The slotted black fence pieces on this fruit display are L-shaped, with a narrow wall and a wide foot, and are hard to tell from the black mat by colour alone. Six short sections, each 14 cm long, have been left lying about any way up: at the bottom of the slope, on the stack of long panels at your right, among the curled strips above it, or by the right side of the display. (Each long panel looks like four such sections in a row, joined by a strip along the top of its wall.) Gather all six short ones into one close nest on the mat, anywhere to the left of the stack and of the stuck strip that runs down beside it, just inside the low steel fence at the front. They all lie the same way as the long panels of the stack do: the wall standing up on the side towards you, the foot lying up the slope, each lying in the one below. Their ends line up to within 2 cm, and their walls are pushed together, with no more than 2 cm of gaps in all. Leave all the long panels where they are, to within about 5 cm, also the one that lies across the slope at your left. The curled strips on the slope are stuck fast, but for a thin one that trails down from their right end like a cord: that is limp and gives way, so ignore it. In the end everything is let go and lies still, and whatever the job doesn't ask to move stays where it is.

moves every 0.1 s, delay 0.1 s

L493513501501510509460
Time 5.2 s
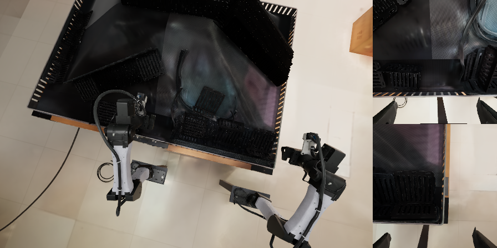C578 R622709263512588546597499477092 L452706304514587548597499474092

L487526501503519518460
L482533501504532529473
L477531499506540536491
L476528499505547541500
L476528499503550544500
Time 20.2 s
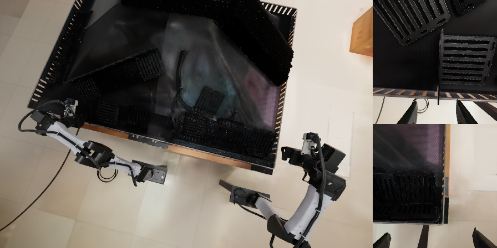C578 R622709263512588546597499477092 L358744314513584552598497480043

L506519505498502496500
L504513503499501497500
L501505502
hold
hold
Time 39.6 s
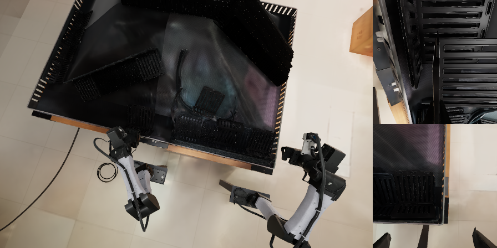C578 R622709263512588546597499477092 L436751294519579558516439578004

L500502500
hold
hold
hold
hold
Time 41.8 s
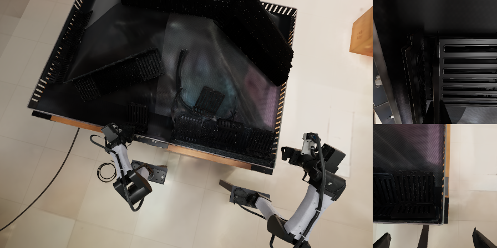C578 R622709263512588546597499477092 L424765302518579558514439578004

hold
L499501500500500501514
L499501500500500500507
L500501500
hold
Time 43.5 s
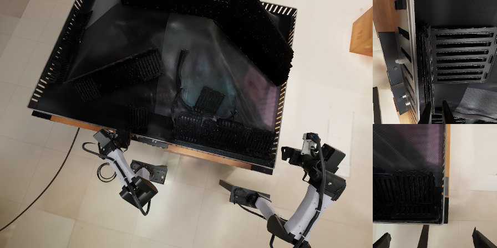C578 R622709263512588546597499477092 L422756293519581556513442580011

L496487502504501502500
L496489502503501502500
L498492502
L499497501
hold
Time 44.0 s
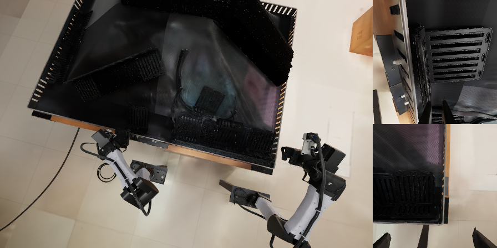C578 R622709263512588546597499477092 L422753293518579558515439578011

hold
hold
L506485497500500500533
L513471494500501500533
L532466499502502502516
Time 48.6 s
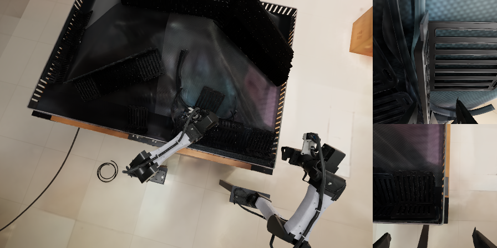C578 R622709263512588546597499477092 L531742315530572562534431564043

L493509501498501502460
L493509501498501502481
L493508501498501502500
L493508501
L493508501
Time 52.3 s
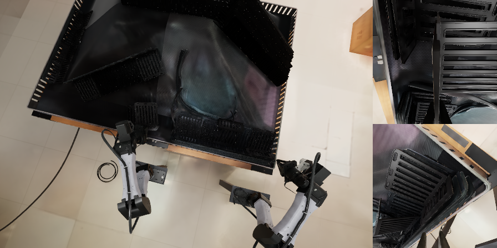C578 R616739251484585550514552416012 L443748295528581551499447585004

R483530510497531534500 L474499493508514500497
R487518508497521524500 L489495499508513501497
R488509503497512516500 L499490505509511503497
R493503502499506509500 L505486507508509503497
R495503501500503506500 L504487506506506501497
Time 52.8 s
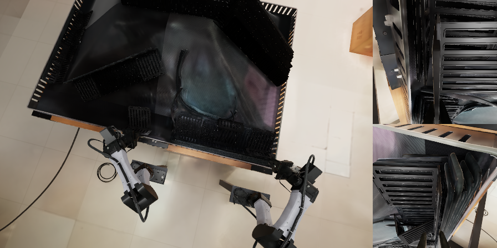C578 R613746253477582553479549415012 L436751291533580551505445583004

R495504500500501504500 L503487506505504501497
R496503500500501503500 L503488506505503501497
R497502500 L502488506504502501497
R498501501 L501489505504502501497
R498501500 L501491504503501501497
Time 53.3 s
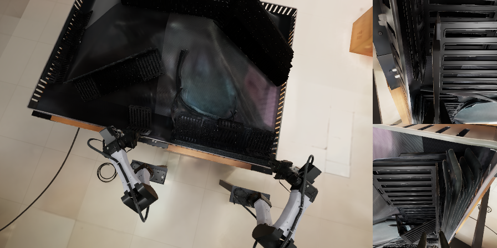C578 R612746254475581554475548416012 L436750292534578552507442581004

L501495502
L501497501
hold
hold
hold
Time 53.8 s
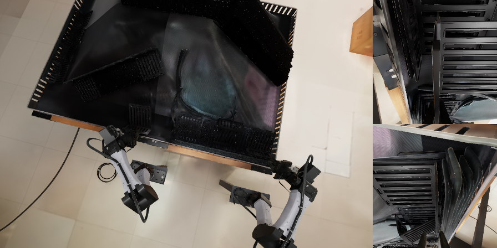C578 R612747254475581553475548416012 L436748293534577554508441580004

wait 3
L490507502500499501497
L480513504
L474523508501498502497
L472530510501498502497
L483533508
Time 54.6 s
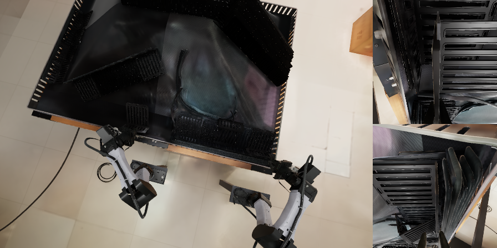C578 R612747254475581554476548416012 L431751296531577556509439579004

L494537504497500498497
L500532502497500498497
L503528502497500498497
L505522498496499497497
L505518495495499497497
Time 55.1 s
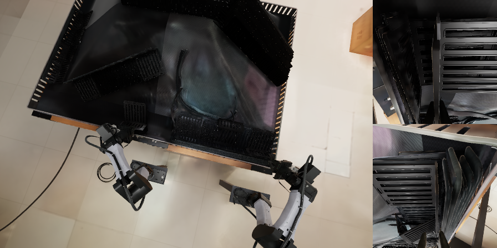C578 R612747254475581554476548416012 L427759301530576558511437577004

L504515494495499497497
L503515494496499497497
L502515494496499498497
L502514494496499498497
L502511496497499498497
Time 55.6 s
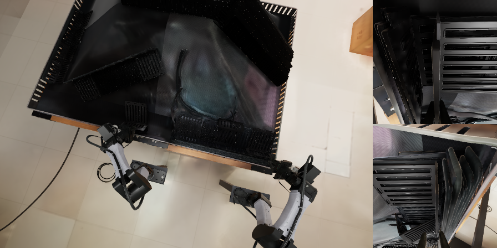C578 R612747254475581554476548416012 L427760300531576557509438578004

L500507498
L499504498
L499502499
hold
L499500500500499500514
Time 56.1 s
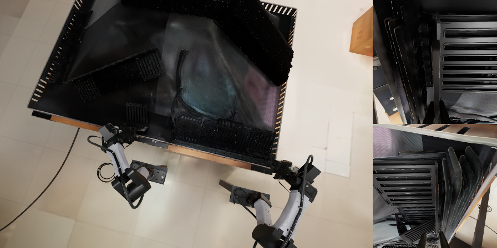C578 R612747254475581554476548416012 L428762299532577555508440579004

L499500500500499500507
hold
hold
hold
hold
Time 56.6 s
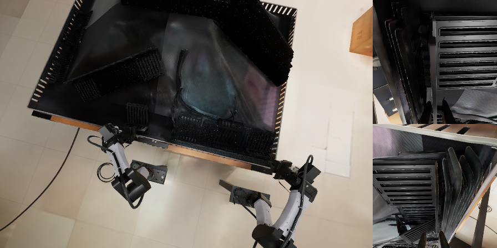C578 R612747254475581554476548416012 L428762299531577555508440579011

hold
L498491492
L496481485
L492466478
L487453479505502504500
L488461490507504506500
L490474502509505507500
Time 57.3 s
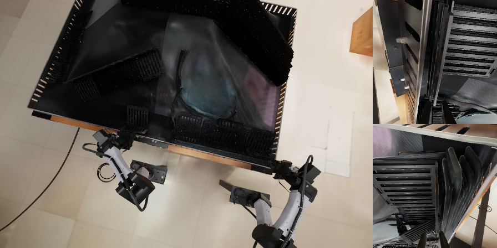C578 R612747254475581554476548416012 L427756290533579551502445584011

L496485504507505505500
L498488503505503503500
L498488503504502502500
L498488503504502502500
L497489503504501502500
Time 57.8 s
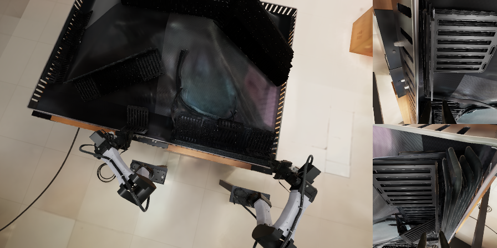C578 R612747254475581554476548416012 L426753290532578554507442581011

L499493502503501501500
L499496501
L500499501
hold
hold
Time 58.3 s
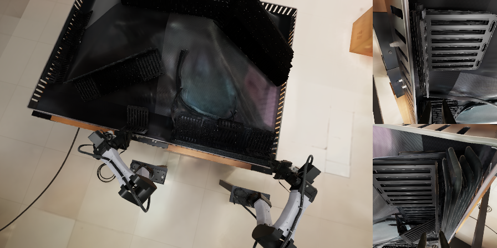C578 R612747254475581554476548416012 L425750291532577556508439579011

hold
R498506504
R496512507
R495515506
R495514504498501502500
R497512505
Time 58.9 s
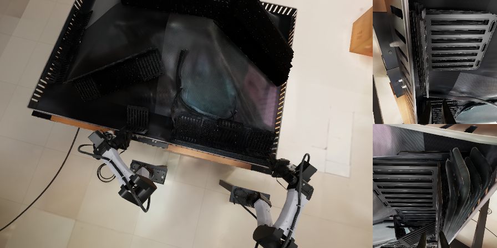C578 R611750256475580555478550416012 L425750291532577556508439579011

R497511505
R497512505497501502500
R497513505497501502500
R496515506497501502500
R494518505497500503500
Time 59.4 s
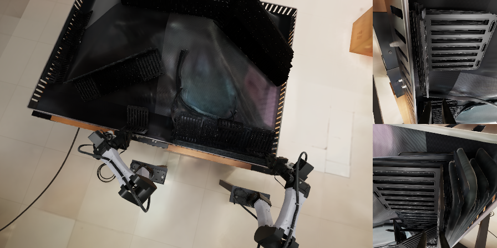C578 R611751259477580556477552417012 L425750291532577556508439579011

R493518502496500503500
R493517501496499504500
R493517501496498504488
R493517501496498504488
R494515503497497505500
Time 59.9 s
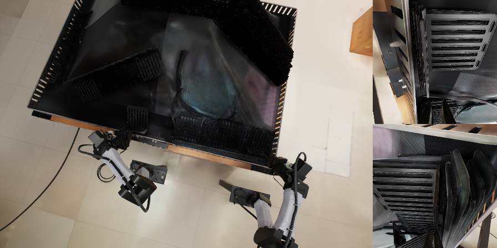C578 R610752258480580556476551418000 L425751291532577555508440579011

R494513504498497505500
R494513504498497504500
R494513504498497504500
R494513504498497504500
R494513504498497505500
R494513504498497505500
R494513504498497505500
R494513504498497504500
R494513504498497504500
R494513503498497505500
R494513503498497505500
R494513504498497505500
R494513503498497504500
R494513503498497505500
R494513503498497505500
R494513503498497505500
R496506499498497504500
R498499494498497504500
R500494491498497504514
R501489490499497503512
R504487498502497501508
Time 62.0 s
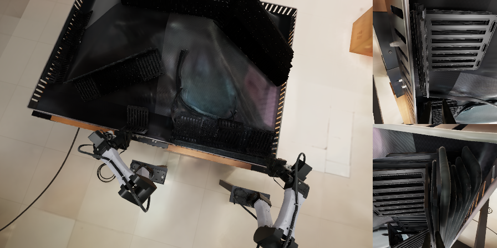C578 R609754255476582551474545415008 L425751291532577555508440579011

R505485505505497499500
R503487506505497499500
R503489505504498499500
R503489505503498499500
R503489505503498499500
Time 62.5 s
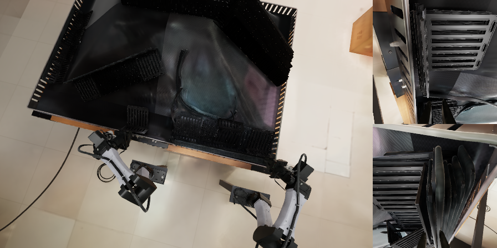C578 R610753254475582551475546415013 L425751291532577555508440579011

R503492504503499500500
R501496502
hold
hold
hold
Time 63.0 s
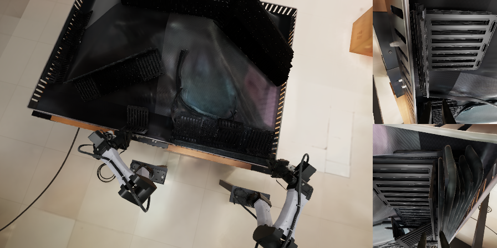C578 R610750255474580554476548416013 L425751291532577555508440579011

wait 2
R500503502
R499505504
R499505503
R498505501
R497505500
R497505500
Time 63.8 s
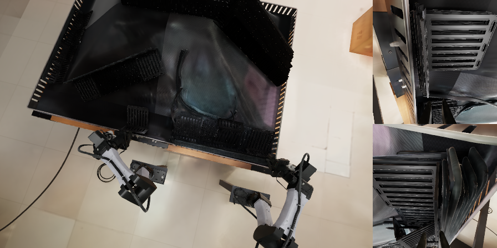C578 R611750256475580554477549416013 L425751291532577555508440579011

R498505499
R498505499
R498506499
R498506498
R498506497
R499505497
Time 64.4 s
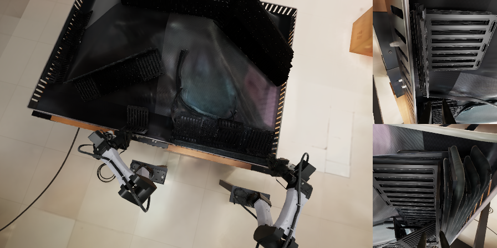C578 R610751256474580554476549416013 L425751291532577555508440579011

R500503498
R500502499
hold
hold
hold
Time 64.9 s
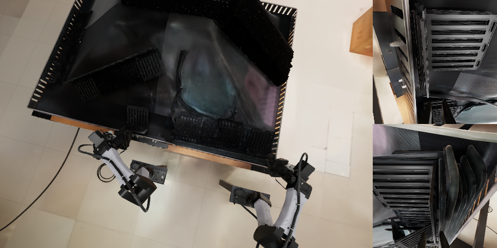C578 R610751256475581554475548416013 L425751291532577555508440579011

hold
R501499502
R501498505
R501498505
R501498504
R502497503
R502496503
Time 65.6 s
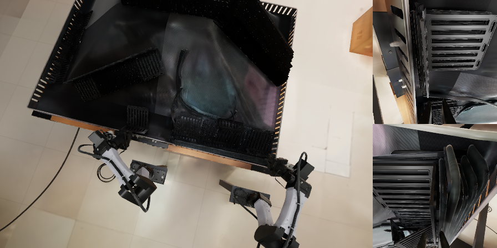C578 R610752256474581553475548416013 L425751291532577555508440579011

R502497502
R502496503
R502496503
R502496503
R502495502
R502495502
R502496502
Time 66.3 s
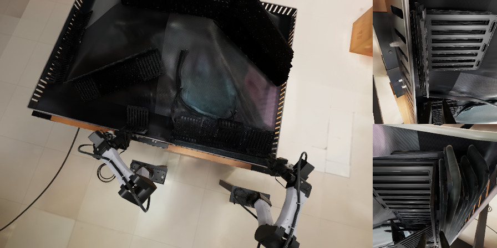C578 R610752257474581553475547416013 L425751291532577555508440579011

R501498501
hold
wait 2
R500502502
R499503503
R498506503
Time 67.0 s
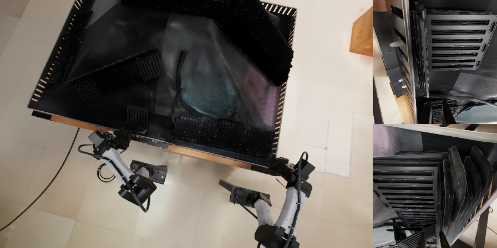C578 R611751258475580554476549416013 L425751291532577555508440579011

R497508503
R496511502
R495513500497500501500
R495513497497500502500
R495513495496500502500
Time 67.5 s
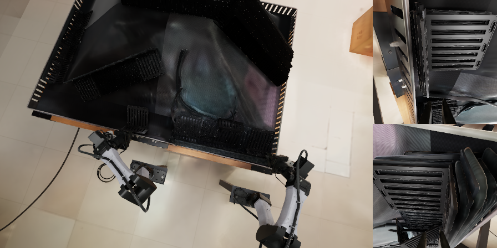C578 R611751261476579556477551417013 L425751291532577555508440579011

R495513494496500502500
R495513494496500502500
R495512494496500502500
R495512494497500502500
R496510495497500502500
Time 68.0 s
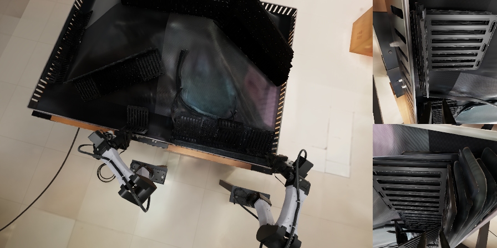C578 R610752260476580555477550417013 L425751291532577555508440579011

R498506496
R499503498
R499502498
R499502498
R499502498
R499502498
R499502498
R499502499
R499502499
R499502499
R499502499
R499502499
R496492504499501500488
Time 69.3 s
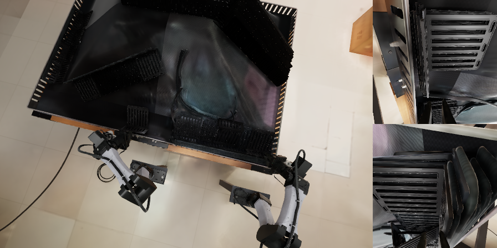C578 R610753260475581554476549416012 L425751291532577555508440579011

R493482510499501499488
R485477525500503494500
R479474538501506490500
R476474545501510487500
R478476546500515486500
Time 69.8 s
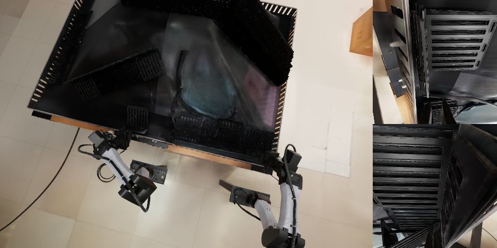C578 R597752266477586546483543411000 L425751291532577555508440579011

R484481547500517486500
R489484548502517487500
R497489545505515490500
R501491542507512494500
R505487531507509496500
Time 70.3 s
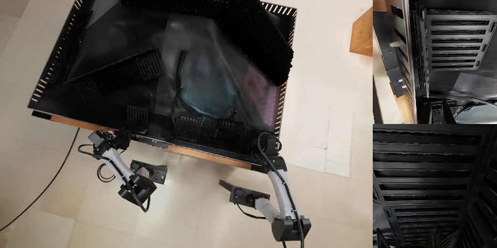C578 R589756279494591541479539410000 L425751291532577555508440579011

R504482523507505498500
R503477519509503498500
R502476518509502499500
R501477518509501499500
R501477517508501499500
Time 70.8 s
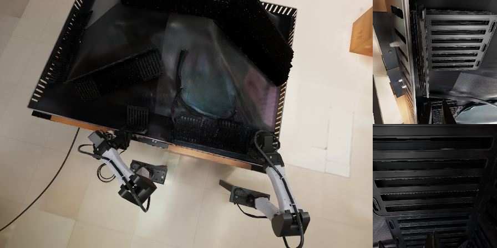C578 R590757281497591541477540411000 L425751291532577555508440579011

R501481513507501500500
R501488508504501500500
R500494503
R500496502
R500498501
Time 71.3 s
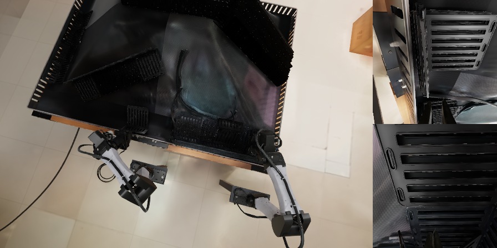C578 R590752285498588547476545414000 L425751291532577555508440579011

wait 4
R497510499
R494521498
R495529497
R498538492495500499500
R502534493494500499500
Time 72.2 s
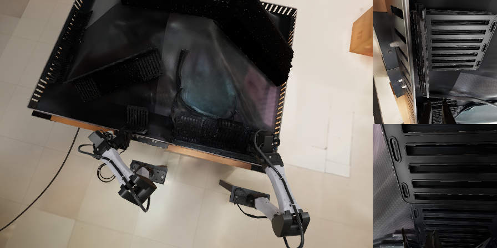C578 R589754288497585552476550417000 L425751291532577555508440579011

R505531492494500499500
R509523492494500499500
R513519492495500500500
R516516495495500500500
R515513497495498500500
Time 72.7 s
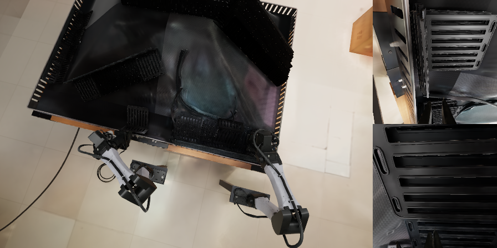C578 R591757288499586551475549417000 L425751291532577555508440579011

R512511500495497500500
R511507503496496500500
R511502506497496501500
R512501507498496501500
R511501507498496501500
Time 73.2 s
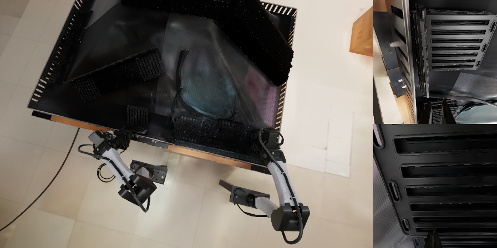C578 R598757290500587549474548416000 L425751291532577555508440579011

R511502506497496501500
R511502506497496501500
R511502506498497501500
R507504504498497501500
R503506501498497501500
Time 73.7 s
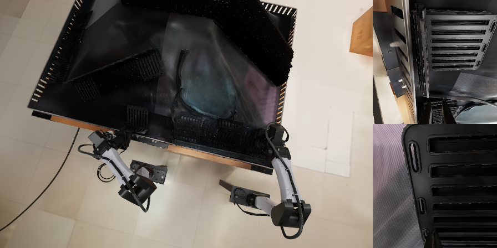C578 R602755293500587549474548416000 L425751291532577555508440579011

R500507499498496501500
R500507498498497501500
R500507498497497501500
R500507498498497501500
R500506499498498501500
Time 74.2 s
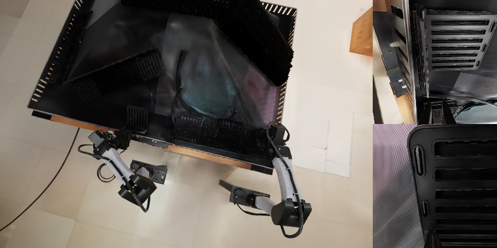C578 R602755293499588548476547415000 L425751291532577555508440579011

R500504499
R500504499
R500504499
R500504499
R500504499
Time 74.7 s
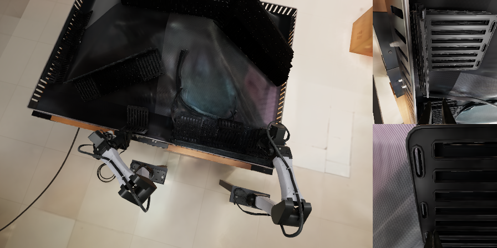C578 R602755293498588548476546415000 L425751291532577555508440579011

R500504499
R500504499
R500504499
R500503499
R500503499
R500503499
R493496492
R486489485
R478492480
R470492481503501500500
R470496481504503499500
R471500482504504499500
R482507489503505499500
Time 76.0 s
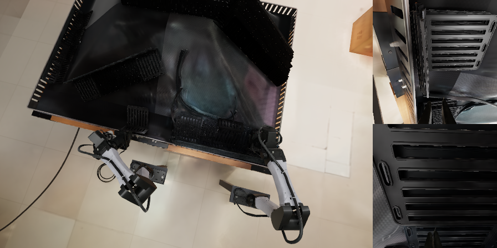C578 R590758286495590544481542412000 L425751291532577555508440579011

R492511496504506499500
R501510501503506499500
R502511500501505499500
R502507499501504499500
R502505497501503499500
